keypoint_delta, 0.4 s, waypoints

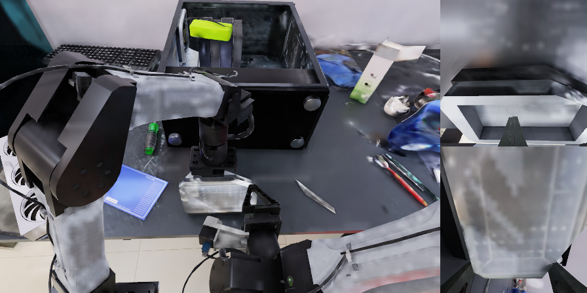R 72 479 239, -10 24 97, 0 -97 24, 79. L -12 511 309, -2 99 -14, 100 2 0, 1. Camera 564, 1 77 63, 100 -1 0

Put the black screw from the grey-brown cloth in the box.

R500500500500491502500509498 L473443506544501518476504519
